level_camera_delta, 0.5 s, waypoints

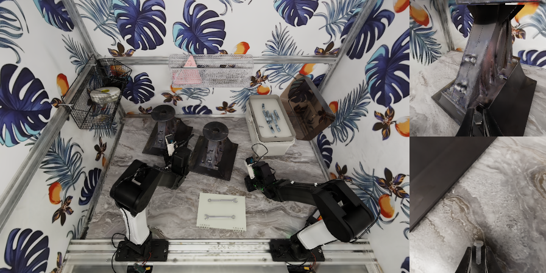R 221 875 439, -21 78 59, 94 -1 34, 16. L -169 776 564, -44 21 87, 90 2 44, 10. Camera 893, 1 78 63, 100 -1 0

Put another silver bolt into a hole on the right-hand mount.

R506464492492490495501 L500500500500500500490
